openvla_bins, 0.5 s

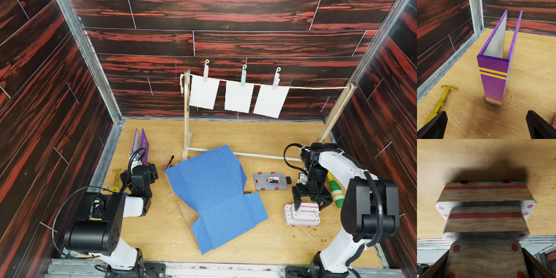R 368 257 817, -2 89 45, 100 5 -6, 78. L -300 126 933, -39 -39 84, 92 -26 30, 91. Camera 893, 0 -63 -78

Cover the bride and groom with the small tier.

128 128 128 128 128 128 193 128 128 128 128 128 128 255
